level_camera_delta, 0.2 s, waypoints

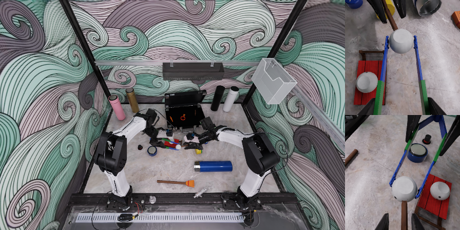R 79 766 408, -84 53 -14, -22 -9 97, 27. L -50 752 422, 59 79 -13, -22 0 -98, 56. Camera 876, 0 76 65, 100 1 0

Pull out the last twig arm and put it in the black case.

R499500504501502500501 L500500500500500500490
